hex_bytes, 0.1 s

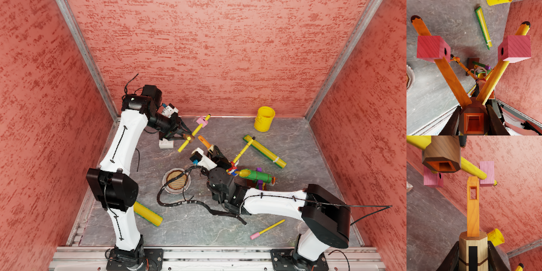R 44 645 450, -10 6 99, 67 -73 11, 28. L -60 591 487, 73 68 9, 67 -74 10, 30. Camera 883, 1 77 63, 100 -1 0

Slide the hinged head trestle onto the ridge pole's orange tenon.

8107F37DF7F68137F4FFF7F77FE8178037F57FFFFF
